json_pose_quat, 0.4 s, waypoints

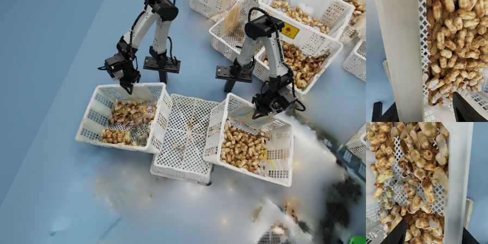R 205 -331 236, 39 9 -92, -91 22 -36, 58. L 249 314 234, 35 -31 -89, 94 10 33, 58. Camera 731 -8 1291, -34 -3 -94, -14 99 2
{"right": {"position": [0.205, -0.331, 0.236], "rotation": [0.183, -0.619, 0.759, -0.089], "gripper": 0.058}, "left": {"position": [0.249, 0.314, 0.234], "rotation": [0.238, 0.670, 0.703, 0.010], "gripper": 0.058}}

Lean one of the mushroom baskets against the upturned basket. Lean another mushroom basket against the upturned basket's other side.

{"right": {"position": [0.174, -0.332, 0.289], "rotation": [0.162, -0.619, 0.765, -0.072], "gripper": 0.057}, "left": {"position": [0.226, 0.336, 0.291], "rotation": [0.210, 0.672, 0.710, 0.017], "gripper": 0.057}}
